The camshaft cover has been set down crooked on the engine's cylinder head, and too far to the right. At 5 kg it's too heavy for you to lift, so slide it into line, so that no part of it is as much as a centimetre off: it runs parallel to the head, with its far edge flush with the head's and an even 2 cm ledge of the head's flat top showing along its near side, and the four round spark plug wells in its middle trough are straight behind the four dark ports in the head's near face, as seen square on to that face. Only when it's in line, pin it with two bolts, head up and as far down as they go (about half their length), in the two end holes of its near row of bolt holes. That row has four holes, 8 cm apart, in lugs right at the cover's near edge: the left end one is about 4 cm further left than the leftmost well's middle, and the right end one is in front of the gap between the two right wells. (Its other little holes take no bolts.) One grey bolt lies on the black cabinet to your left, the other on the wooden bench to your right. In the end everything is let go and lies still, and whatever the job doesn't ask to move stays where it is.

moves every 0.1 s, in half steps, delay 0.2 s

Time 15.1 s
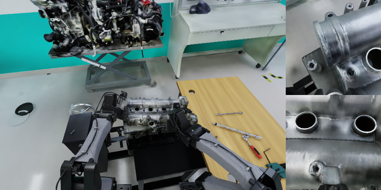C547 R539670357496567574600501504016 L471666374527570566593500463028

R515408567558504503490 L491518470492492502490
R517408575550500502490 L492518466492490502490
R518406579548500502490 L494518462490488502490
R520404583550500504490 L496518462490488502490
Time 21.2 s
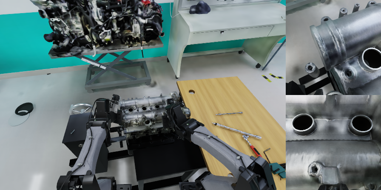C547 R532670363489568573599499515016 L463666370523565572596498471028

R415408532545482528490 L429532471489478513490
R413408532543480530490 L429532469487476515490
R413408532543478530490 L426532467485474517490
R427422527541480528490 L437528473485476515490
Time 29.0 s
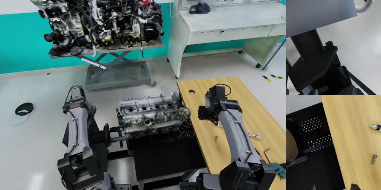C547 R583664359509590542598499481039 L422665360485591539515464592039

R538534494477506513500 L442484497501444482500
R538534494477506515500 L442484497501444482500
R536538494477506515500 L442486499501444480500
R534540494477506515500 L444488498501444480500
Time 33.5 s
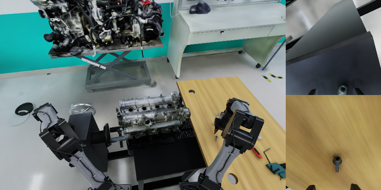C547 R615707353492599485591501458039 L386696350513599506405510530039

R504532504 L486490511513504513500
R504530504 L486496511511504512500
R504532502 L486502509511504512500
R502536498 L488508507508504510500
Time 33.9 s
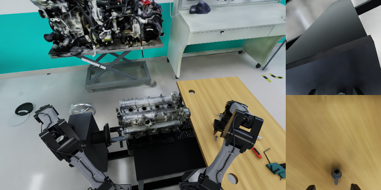C547 R616711353493599487591501459039 L386698350511599508405508530039

R500536496 L488512509508504510500
R500532498 L488516509508504510500
R502526498 L490514506508504508500
R502520500 L490514506506504508500
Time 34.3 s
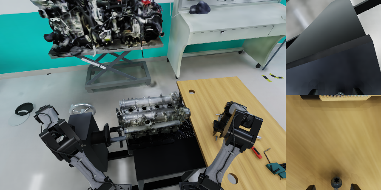C547 R616714354493599487591501459039 L386698351510599509405507530039

R500518498 L490514506506504508500
R500518496 L490514506506504508500
R500518496 L490514506506504508500
R500518496 L490514506504504506500
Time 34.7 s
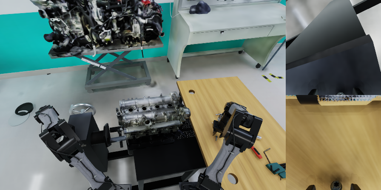C547 R616714354493599488591501459039 L386698351510599509405506530039

R500514496 L490514506504504506500
R502508500 L490514506504504506500
L490514506506504508500
L490514506504504506500
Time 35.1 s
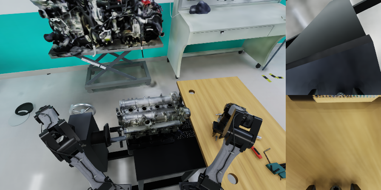C547 R616716353493599487591501459039 L386698351509599509405506530039

L490514506504504506500
L490514506504504506500
L490514506504504506500
L490514506504504506500
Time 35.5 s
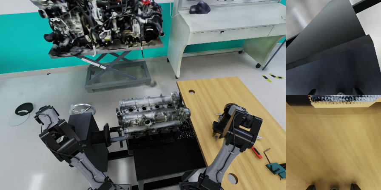C547 R616717354494599488591501459039 L386698351509599510405506530039

R498498498500500500495 L490508506504504506495
R498494498500500500495 L490502506504504506495
R496494498500500500494 L492500504504506506494
R494494500500500500494 L494500504502506504494
R494494500500500500494 L496500502502504504494
R494494500500500502494 L496500502502504504494
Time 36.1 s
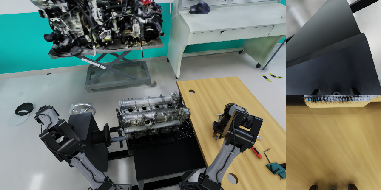C547 R617717353494599488591500459032 L385698351508599511405504530032

R494494502500500502494 L496500502502504504494
R492494502500500502494 L496500502502504504494
R494494502500500502494 L496500502502504502494
R494494500500500502494 L498500500500502502494
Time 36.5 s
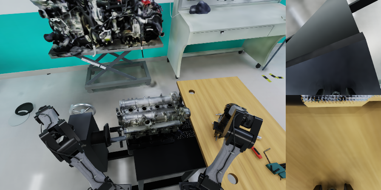C547 R617717353494599488591500459024 L385698351507599512405503531024

R496494500500500502494 L500500500500502502494
R496494500500500500494 L500500498500500500494
R498494498500500500494 L500500498500500500494
R500496498498500500495 L502500498500500500495
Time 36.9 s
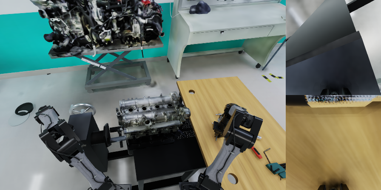C547 R617717353493599488591501459016 L384698352507599512405502532015

R502496498498500498495 L502500496500500500495
R500496498498500498495 L502500496500500500495
R504496500500500498495 L502500496498500500495
R504496502502500498507 L502500498498500498507
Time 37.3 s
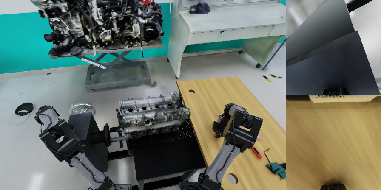C547 R616716353493599488591502459012 L384698352506599513405502532012

R504496502 L502500498
R504466504508500494490 L502474496488510505490
R504436504514502491490 L502448496476522509490
R504406504520502489490 L504428496471534515490
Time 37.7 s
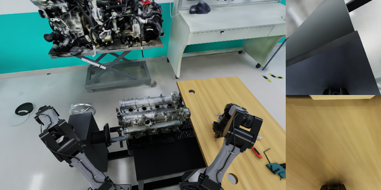C547 R616716353492599487591502459012 L384698352506599513406502533012

R504388502523502487490 L508426496467542519490
R500390500526500489490 L523444485465546520490
R494398500524500491490 L525454479467546521490
R494432500518500495490 L517470481475534517490
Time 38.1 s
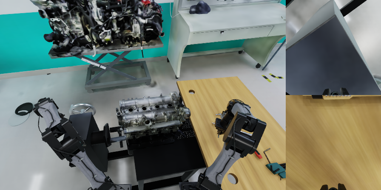C547 R617704354498600497591500459012 L384688354498600505411496546012

R490438502520494497490 L513460485483534523490
R486434507526488499490 L515448487487538529490
R480430509530482499490 L524438489492546534490
R474428509534480498490 L522430499498550540490
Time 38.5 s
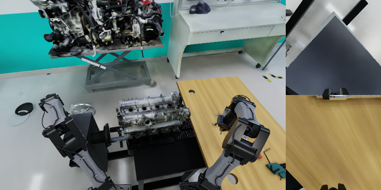C547 R615693354501600505591501460012 L387686352492600494422498562012

R470442507532476501490 L516432505502550542490
R468454509530474503490 L508438510504550544490
R470460511532472503490 L507444514506550544490
R471462515532472503490 L507444518508550544490
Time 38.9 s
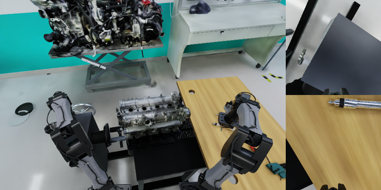C547 R611682354501598519595505468012 L394680349479598493440493579012

R471460515534472502490 L507440522510550544490
R473458521536470502490 L505436524510550546490
R473460521538470500490 L507436524512552546490
R475458525540470500490 L507436524512550546490
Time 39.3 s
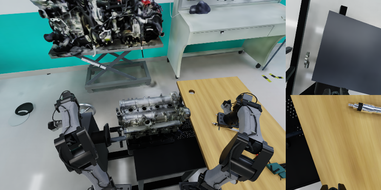C547 R606678353494596528597511481012 L399677348466594500463487592012

R475456527540470498490 L507434526512550546490
R477454529542470498490 L507432530512550546490
R477454529542470498490 L509432530512550546490
R475454529544470498490 L511430528514550545490
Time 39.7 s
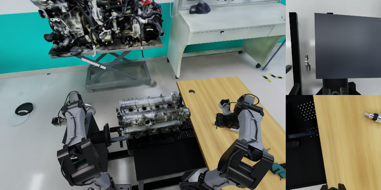C547 R600673353487592538599516495012 L404673348455588512491482598012

R475452529544470498490 L511430528516550543490
R473450529544470498490 L513426529516550543490
R473450529544470498490 L515426531518550543490
R473450527544470500490 L519426533518550541490
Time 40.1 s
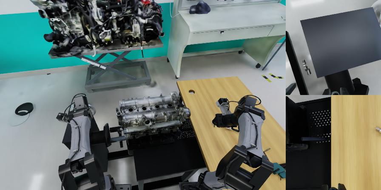C547 R595669354480586547598518510012 L409669348448581526519482596012

R473450527544468500490 L521428531520550539490
R471448527544468500490 L523424533522550539490
R467448525544468500490 L530426535524552535490
R465448524544468500490 L536426536523556533490
